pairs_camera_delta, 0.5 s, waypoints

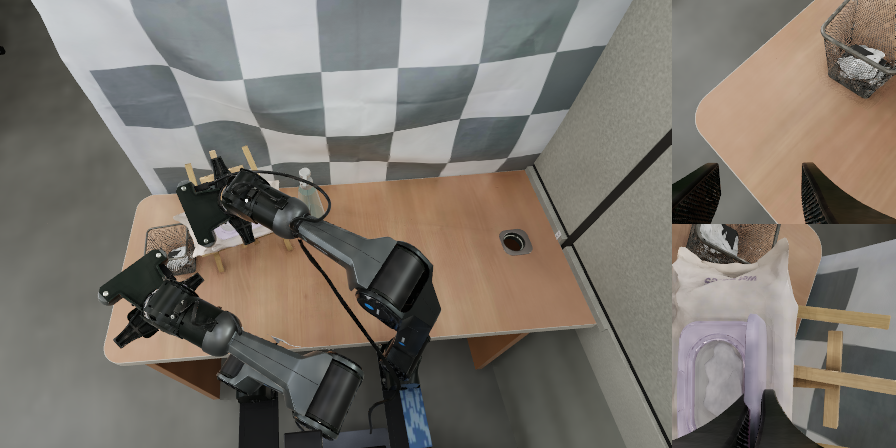R -219 -40 810, -38 2 92, -35 -93 -13, 2. L -336 159 755, -47 20 86, 64 -59 49, 45. Camera 913, -3 -52 -85

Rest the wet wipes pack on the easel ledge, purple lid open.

R: position x=+3 y=+11 z=+10 rotation rx=+0.5 ry=-0.1 rz=+0.3 grip=-2 | L: position x=+0 y=+0 z=+0 grip=-1
